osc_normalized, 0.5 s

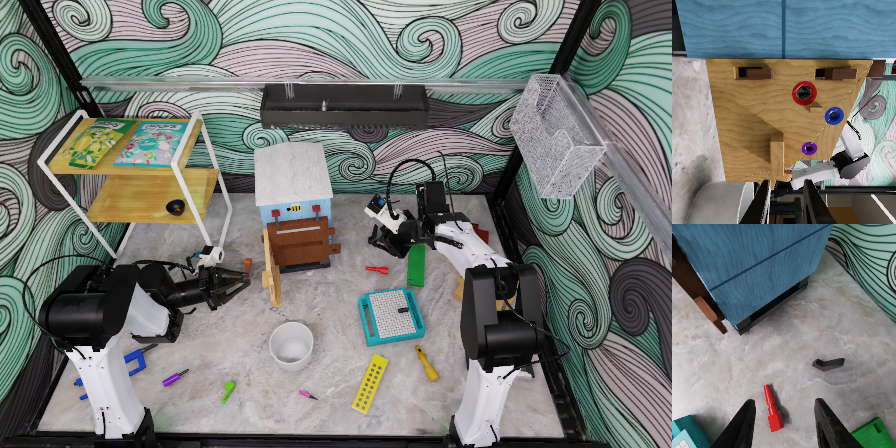R 468 -167 141, 44 58 -69, 85 -52 10, 42. L 343 151 134, 28 -96 1, -1 1 100, 24. Camera -124 -68 885, 65 1 -76, 1 -100 0

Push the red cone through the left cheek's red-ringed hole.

[-0.004, -0.291, -0.244, 0.125, -0.035, 0.223, 0.07, 0.000, 0.000, 0.000, 0.000, 0.000, 0.000, 0.48]
